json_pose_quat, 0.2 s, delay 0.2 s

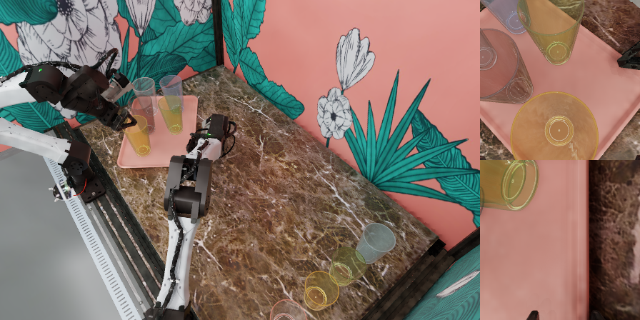R 352 183 23, -13 77 -63, 63 -43 -65, 31. L 194 279 204, 64 11 -76, 13 -99 -3, 91. Camera 39 -508 873, 38 50 -78, 79 -61 0
{"right": {"position": [0.352, 0.183, 0.023], "rotation": [0.421, -0.840, -0.329, -0.087], "gripper": 0.031}, "left": {"position": [0.194, 0.279, 0.204], "rotation": [0.037, -0.936, -0.057, -0.345], "gripper": 0.091}}

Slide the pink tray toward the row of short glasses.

{"right": {"position": [0.354, 0.179, 0.020], "rotation": [0.413, -0.848, -0.321, -0.083], "gripper": 0.000}, "left": {"position": [0.220, 0.261, 0.229], "rotation": [-0.027, -0.934, 0.084, -0.347], "gripper": 0.092}}
